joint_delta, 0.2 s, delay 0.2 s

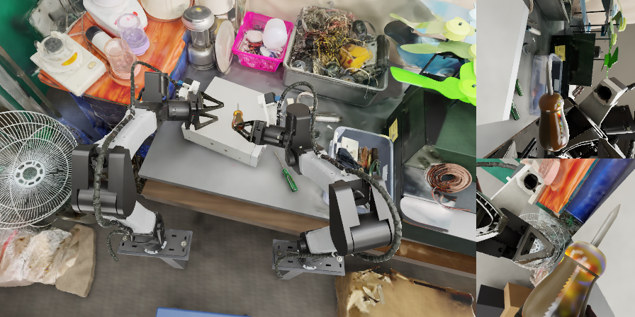R joints 17 82 39 20 -50 33, 315 6 199, 33 91 -25, 53 -40 -75, 40. L joints 0 86 57 -17 66 -45, 346 77 224, 29 -91 -29, 5 -29 96, 63. Camera -156 -18 884, 47 3 -88, 9 -100 2

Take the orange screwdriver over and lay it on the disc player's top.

R497500486565484530489 L500504500510526496499
